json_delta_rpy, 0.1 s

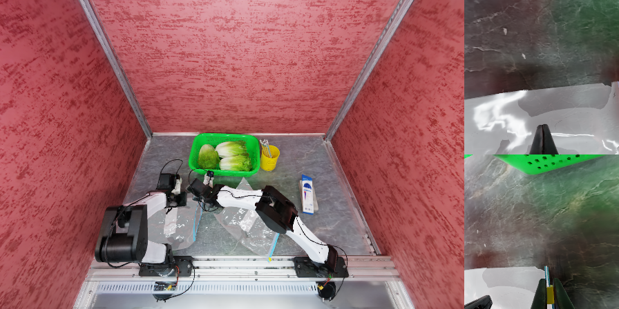R 317 199 26, 52 33 -79, -2 -92 -40, 8. L 282 294 19, 38 -11 -92, 3 -99 13, 0. Camera -120 49 882, 63 0 -78, 0 -100 1

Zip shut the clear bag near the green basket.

{"right": {"position": {"x": -14.1, "y": -0.7, "z": 3.0}, "rotation": {"roll": 0.0, "pitch": 0.1, "yaw": -0.1}, "grip": 0.00}, "left": {"rotation": {"roll": -0.1, "pitch": -0.1, "yaw": 0.0}}}
